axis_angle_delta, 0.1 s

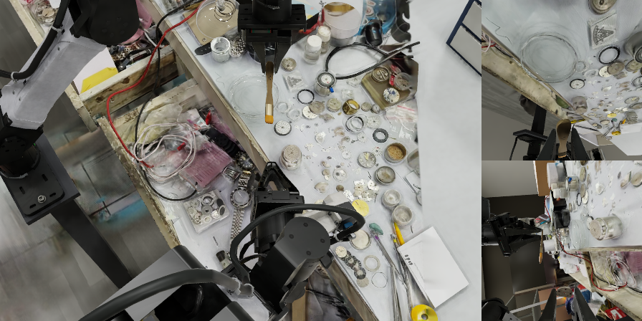R 308 -56 96, 52 82 -24, -19 -16 -97, 16. L 410 92 118, -19 -31 -93, 82 -57 2, 13. Camera 83 -305 823, 25 36 -90, 83 -56 0

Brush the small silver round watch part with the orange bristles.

right position: 1.2 -1.6 1.5; rotation: -0.82 -0.18 0.55 9.1; gripper: 1.2
left position: -1.5 0.3 0.1; rotation: 0.19 -0.24 -0.95 10.9; gripper: 0.7
